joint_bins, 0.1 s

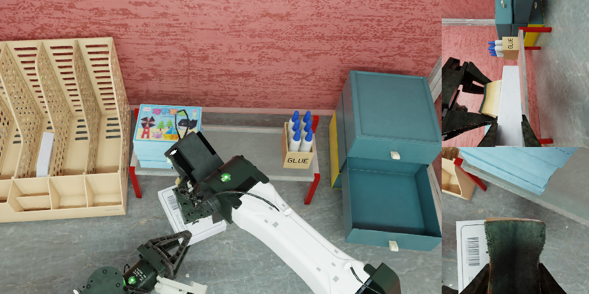R joints 43 118 116 -63 7 18, 373 19 188, 40 20 -89, 41 -91 -1, 47. L joints -40 90 19 70 2 90, 301 44 161, 74 -67 -4, -3 3 -100, 23. Camera -22 -14 925, 58 -1 -82, 2 -100 2

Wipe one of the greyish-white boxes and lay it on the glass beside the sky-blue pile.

127 132 134 127 128 128 114 126 127 127 127 125 128 0
